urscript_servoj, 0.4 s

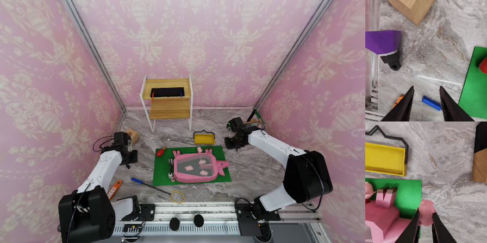R joints 15 93 63 -44 3 9, 334 -228 90, 27 1 -96, 9 -100 1, 21. L joints 12 74 45 -45 -3 2, 247 364 85, 26 10 -96, 18 -98 -5, 49. Camera -51 64 797, 63 0 -77, 0 -100 0
servoj([0.2645, 1.6319, 1.1069, -0.7742, 0.0498, 0.1576]) # right
rq_move(198) # right
servoj([0.2106, 1.2836, 0.7807, -0.7909, -0.0441, 0.0356]) # left
rq_move(123) # left

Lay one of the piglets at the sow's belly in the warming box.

servoj([0.0808, 1.4835, 0.9721, -0.6202, -0.0241, -0.0434]) # right
rq_move(201) # right
servoj([0.3817, 1.1717, 0.6715, -0.6307, 0.0286, 0.1501]) # left
rq_move(121) # left
